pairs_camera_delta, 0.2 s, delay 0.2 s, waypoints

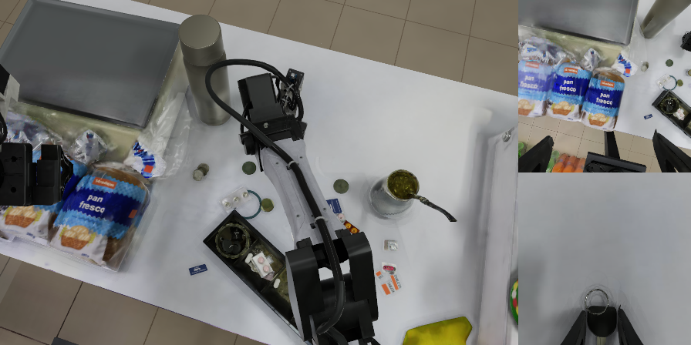R 50 -94 862, 23 -20 95, 93 34 -15, 27. L -282 -4 511, 4 -6 100, 100 4 -3, 92. Camera 782, 0 -37 -93

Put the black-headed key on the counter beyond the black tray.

R: position x=+6 y=-6 z=+0 rotation rx=+1.1 ry=-0.2 rz=+0.2 grip=-5 | L: position x=+0 y=+0 z=-1 rotation rx=+0.0 ry=-0.1 rz=-0.1
